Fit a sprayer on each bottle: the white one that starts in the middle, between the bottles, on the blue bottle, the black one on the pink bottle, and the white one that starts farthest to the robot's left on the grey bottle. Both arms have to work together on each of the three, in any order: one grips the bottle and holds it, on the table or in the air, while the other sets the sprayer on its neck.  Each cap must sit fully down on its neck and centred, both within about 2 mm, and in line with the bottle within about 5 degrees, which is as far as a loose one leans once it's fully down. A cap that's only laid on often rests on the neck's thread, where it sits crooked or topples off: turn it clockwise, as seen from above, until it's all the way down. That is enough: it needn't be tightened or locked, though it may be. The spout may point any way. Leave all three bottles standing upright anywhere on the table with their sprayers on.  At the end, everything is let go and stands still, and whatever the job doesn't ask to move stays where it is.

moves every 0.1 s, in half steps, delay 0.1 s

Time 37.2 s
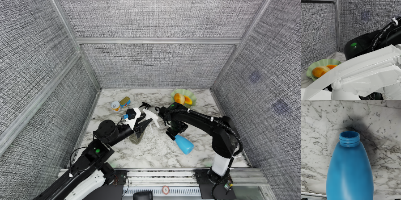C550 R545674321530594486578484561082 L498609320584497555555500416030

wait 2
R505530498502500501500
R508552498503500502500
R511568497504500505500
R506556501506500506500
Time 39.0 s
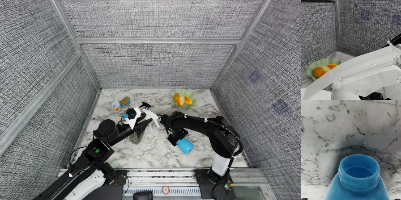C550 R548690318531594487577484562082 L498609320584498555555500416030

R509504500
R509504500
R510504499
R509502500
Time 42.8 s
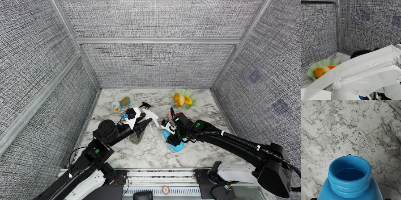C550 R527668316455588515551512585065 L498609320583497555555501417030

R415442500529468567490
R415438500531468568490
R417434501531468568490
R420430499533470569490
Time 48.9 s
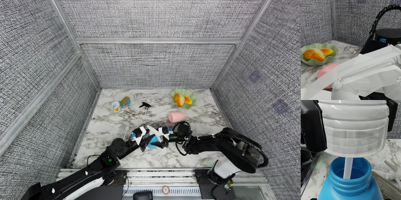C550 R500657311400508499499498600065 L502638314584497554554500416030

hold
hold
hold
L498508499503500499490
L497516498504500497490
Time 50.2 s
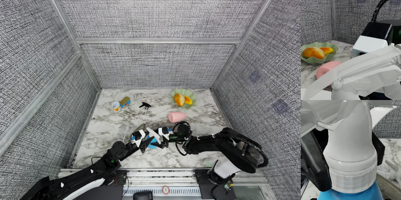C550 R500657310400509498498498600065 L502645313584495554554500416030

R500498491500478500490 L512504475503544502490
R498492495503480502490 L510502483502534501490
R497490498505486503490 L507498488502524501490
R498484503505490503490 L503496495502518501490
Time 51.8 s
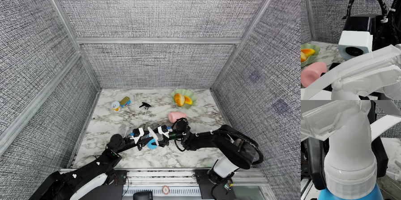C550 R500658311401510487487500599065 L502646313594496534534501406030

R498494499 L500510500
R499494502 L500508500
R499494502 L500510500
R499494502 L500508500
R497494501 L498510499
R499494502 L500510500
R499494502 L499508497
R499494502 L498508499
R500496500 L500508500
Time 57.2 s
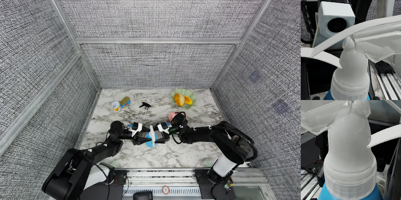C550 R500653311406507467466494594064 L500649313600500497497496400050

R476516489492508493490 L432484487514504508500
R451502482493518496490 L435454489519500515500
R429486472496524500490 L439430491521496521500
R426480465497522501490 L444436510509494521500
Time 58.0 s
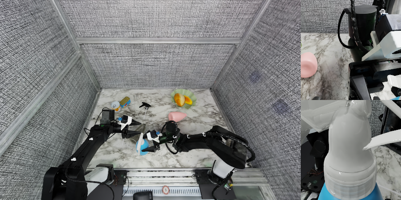C550 R485655300404509475474496597064 L485640322599511504504501400050

R436458483502518505490 L507430529502502497500
R428456473502518505490 L528440532501506489500
R443464479500516504490 L528446532503506490500
R438478493498522503490 L539442538506508485500
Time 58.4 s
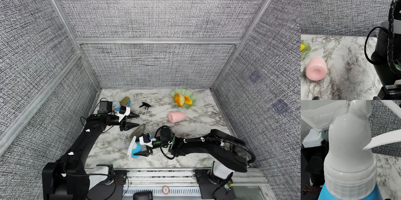C550 R475650294402507480479493598064 L485631328599511505505500400050

R427488503497528501490 L552438543506510478500
R412490501496530503490 L562436544505514475500
R410498514495534502490 L548436536510510478500
R412506533493540501490 L535440524513508482500
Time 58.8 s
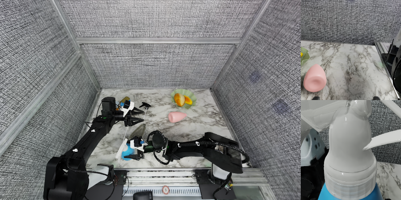C550 R464648291401505489489491599064 L491629333600505502502494400050

R430510543493538501490 L522446510515506485500
R440518558493540501490 L510452503517502491500
R447522566491542500490 L503460499519502495500
R453520563493538501490 L502470497515500497500
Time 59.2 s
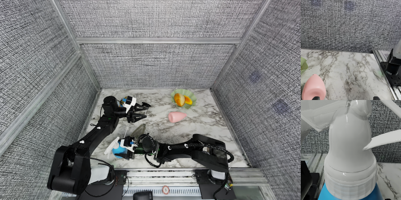C550 R452652297400505507506493600064 L494625336600500500500493400050

R454524566491538500490 L502474497515500497500
R456526567491538500490 L502474497515500497500
R456524562493536501490 L502476497515500497500
R455530564492536498490 L502480497513500498500
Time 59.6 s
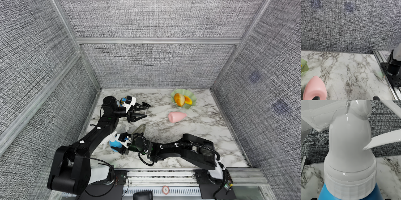C550 R445657307403506525524495597064 L494624336600499499499495400050

R454532566492538498490 L501484498510500499500
R457528561492534498490 L501488498505500498500
R456526558493532501490 L500494500
R457524552493530501490
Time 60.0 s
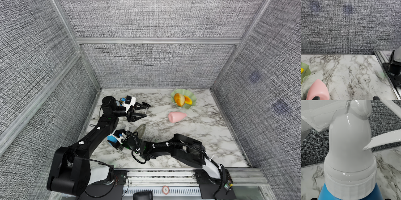C550 R438662317409508541540496591064 L494622335600498499499500400050

R457520547495528502490
R469516535495522502490
R476520519496512503490
R481522505496506503490
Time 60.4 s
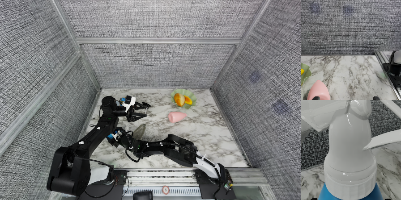C550 R432665324414508551551497586064 L494621335600498499499501400050

R480524498
R481518496498500503490
R482506495
R486502492499498506490
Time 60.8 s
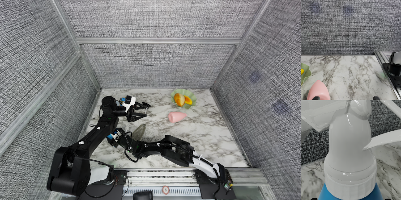C550 R431670325415509553553497585064 L494621335600498499499501400050

R486500492499498506490
R489498491501498507490
R489498491501498507490
R489502491
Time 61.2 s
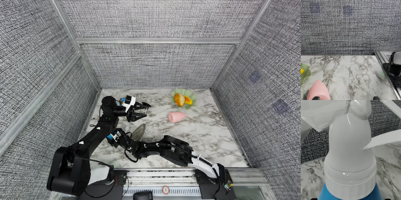C550 R430672325415509553553497585064 L494621335600498499499501400050

R489502491500498504514
R490500490498498503507
R491500491498498503506
R491502491
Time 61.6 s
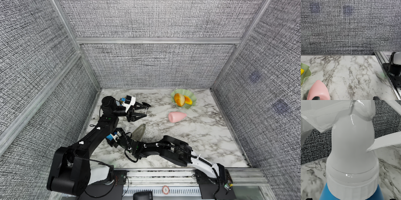C550 R430672325415508553553498585072 L494621335600498499499501400050

R491500491
R491500491
R491500491
R494500494499500502522
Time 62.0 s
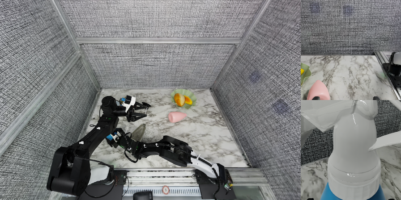C550 R429672325415508552552498585071 L494621335600498499499501400050

R497500496500500500522
R500500500500500500513
hold
R503500504
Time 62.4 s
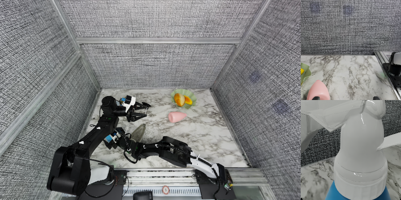C550 R429672324415507552552499586093 L494621335600498499499500400050

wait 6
R517490486497500494500
R533478470493500487500
R560470463488502484500
R571442459486504488500
R577424461486506492500
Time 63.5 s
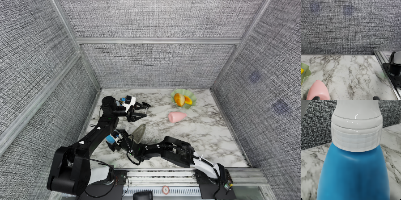C550 R435676321416517551552498585093 L494621335600498499499500400050

R559434473489506496500
R549462482479516500500 L497526510490492510500
R546488484469526501500 L494552522478484522500
R553506479461532501500 L492554539477476528500
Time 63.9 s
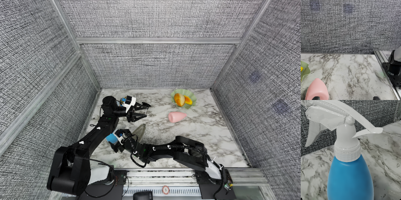C550 R443667317418521554556504583093 L494624336600500500500496400050

R558500475455536502500 L490544547481470533500
R561488477453538506496 L487544548482470531500
R565486479453540506500 L486548549482470531500
R569494479451542505500 L485548551481472530500
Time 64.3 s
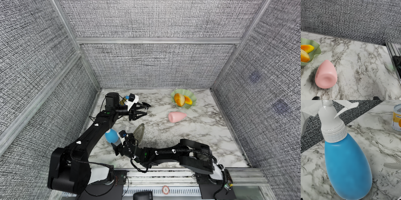C550 R449668314427531560567521571091 L493630343598514513515487402050

R570500477452542503500 L487540552483472530500
R573502477453540501500 L485534551485472531500
R572498478455540502500 L487534548486472529500
R573490481455540502500 L490532547486474529500
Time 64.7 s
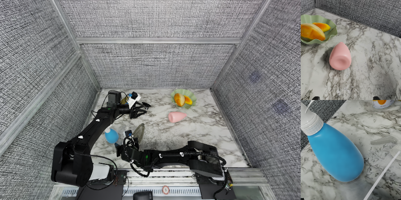C550 R456668310437543564577538551089 L491638350592530524531480407050

R570484482456540505500 L490534547484474528500
R571478487457538508495 L489532549484472528500
R575476494458538509495 L490532547483472527500
R581478499458536509500 L491532545483470527500
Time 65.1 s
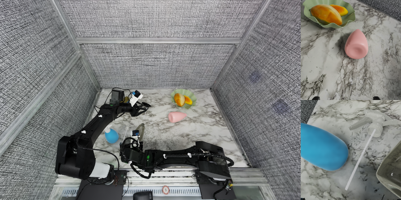C550 R465669308447555564583549527086 L489644357584545532545478413050

R584482506458536506500 L490532547483470527500
R590488511456534505500 L491532545481470526496
R599496519454534504500 L488532546481468526500
R607502526452532503500 L489532544481468526500
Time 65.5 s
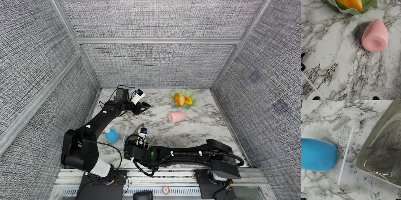C550 R474666310453564560582558502085 L488651363572558537559476422048

R613508524453532501500 L490532543483468527500
R585508511466522499500 L492518530489476519500
R584510510467518498500 L492516527490478517500
R587510517467516498500 L492516527488478516500
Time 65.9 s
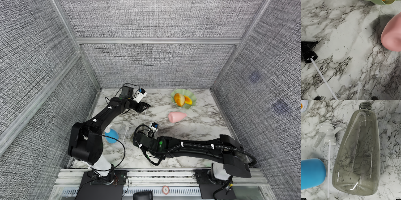C550 R486666316459573554577560478085 L487657368560570539570478433047

R586510514470514497500 L495512529491480516500
R593504527470518500495 L499516527488480516500
R593504522470516500495 L498518524487480518500
R592508520469514499500 L497516526488480516500
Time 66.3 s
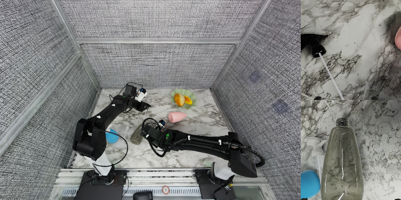C550 R496667322462579548573558462082 L487661371550577540578480440047

R595508523469514499500 L495516525490478517500
R595510523469512499500 L494518522488478516500
R596512522469512499500 L496518523488478516500
R574508507474508497500 L496510519492484514500
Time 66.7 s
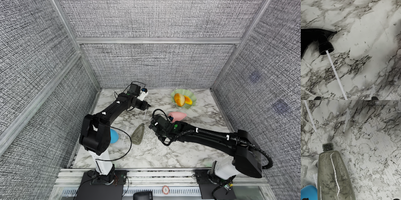C550 R509668330465584541566554447080 L487665375540583539584483449047

R572508506476506498500 L496512516492484514500
R576508508476504498500 L494514515491482516500
R585506516473506499500 L498516520490480517500
R576504511479504497500 L498514515490484513500
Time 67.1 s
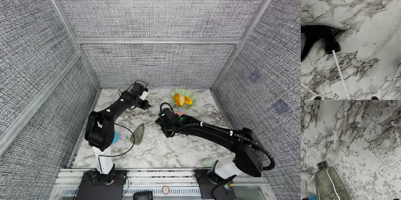C550 R518670336466587535559549436080 L487668377532587538589487456047

R572504506479504497500 L496516511489484515500
R570502507478504499500 L493514512489482515500
R578500516475506500500 L495516518490480517500
R566498514478506499500 L496514511491484516500
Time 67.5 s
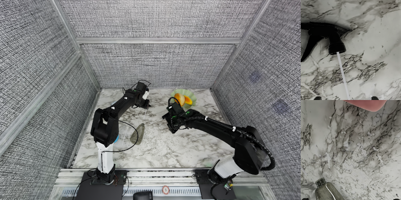C550 R530671342467590530553543427080 L487671379524590536592490462047

R561502514478504499500 L493518508488484516500
R563510510473504499500 L493518508488484516500
R574512516470508500500 L493518512487482518500
R565508511475506500500 L492516507488484516500
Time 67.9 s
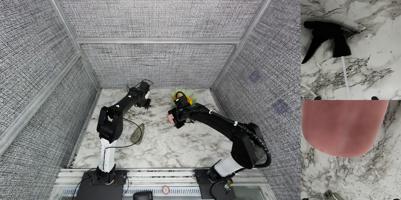C550 R539671349468591525546538420080 L488674382516593533595495469047

R561506509475506500500 L494518506488484516500
R559504510474506501500 L494518506488484516500
R565506518474510501500 L498518512488484516500
R560506511477508501500 L496518507489486515500
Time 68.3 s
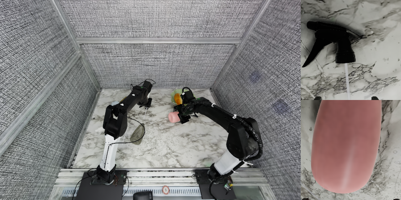C550 R550672357468592521538532413080 L488676384508595530597499475047

R554506503477506501500 L494518506489488515500
R540504497478502502500 L494514506492490514500
R536502497480502503500 L499508511496490511500
R533502494481502501500 L499510506494492510500
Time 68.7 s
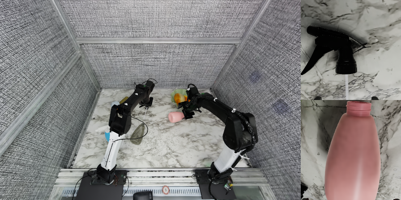C550 R558673364469593518531528409080 L489679387503596527598503480047

R531502490481502501500 L498508503494492510500
R522502485484500500500 L497508501495494509500
R519502483484498500500 L494508499495494509500
R517502482486498501500 L493508496495496509500
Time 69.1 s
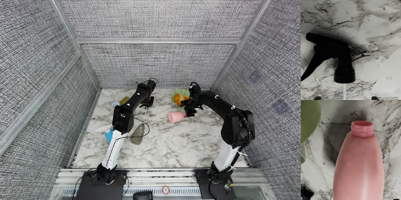C550 R562673367469594516527525407080 L491680389501596527598504483047

R518500485486498501500 L496506500498496508500
R515500481486498501500 L495506497498496508500
R513500482486498501500 L495504497496496507500
R510500478486498501500 L495502497497498505500
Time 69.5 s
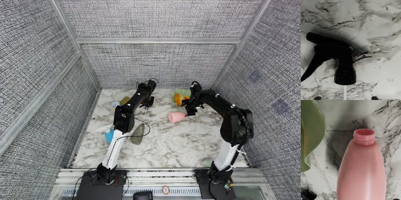C550 R565673369469594516525524406080 L491680390499597526598505484047

R508502477487496502500 L495504497497498505500
R507500474488496500500 L492504493496498507500
R506500473488496500500 L492504493496498507500
R504500472488496500500 L494504494
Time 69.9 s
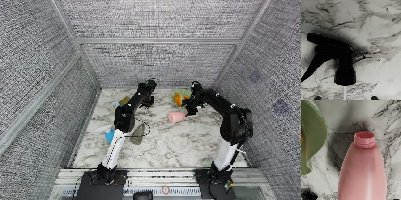C550 R565673369469594515524523406080 L490680390498597526599506484047

R503500474488496500500 L496504495
R503500474488496500500
R504500477490496501500
R503500483493496501500
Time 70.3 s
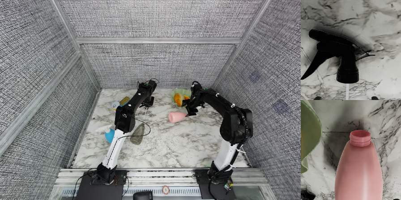C550 R565673368468594512525521406080 L490681389496597525598508484047

R502500488
R499500493
hold
hold
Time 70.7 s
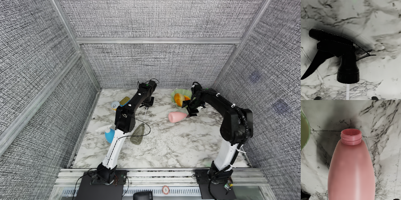C550 R566673366468594509527518405080 L490681389496597524598508485047

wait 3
R490526510503502499500 L502522508
R482548515505500498500 L501540514
R479564518 L500554516497500501500
R481562514504502497500 L498552512
R481554510 L496546511
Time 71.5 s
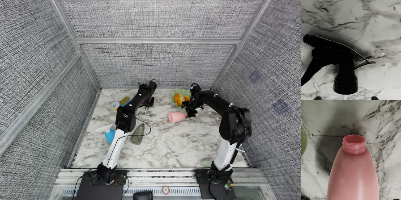C550 R565679367468594510527519406080 L490686391496597524598508484047

R484542507503502499500 L496530511
R486538504 L498516515
R487536502 L498514512
R489536496 L496518507
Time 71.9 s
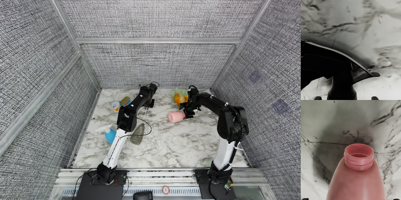C550 R563684369468594511528521406080 L491691392495597523598509484047

R489528496 L494520503
R490528494497504498500 L493522501497500501500
R490528494495502497500 L492522502
R491532491495502497500 L491526500495500502500
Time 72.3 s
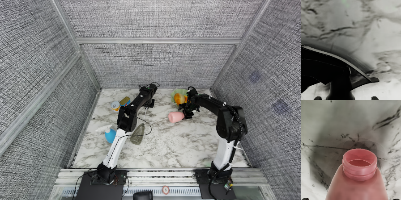C550 R562686369468594511528521406080 L491692392496597524598508484047

R491528491495502497500 L491524500
R493522492 L491516500
R495516493 L490506501
R495516493 L492498502
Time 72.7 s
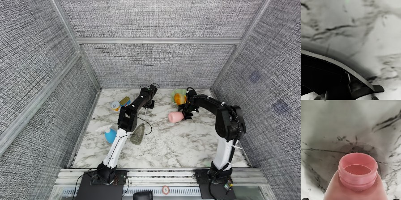C550 R561688369468594510528520406080 L491695392495597522598509484047

R496516491 L492496502
R496516491 L492496502
R498514492 L492496502
R499508497 L492498502
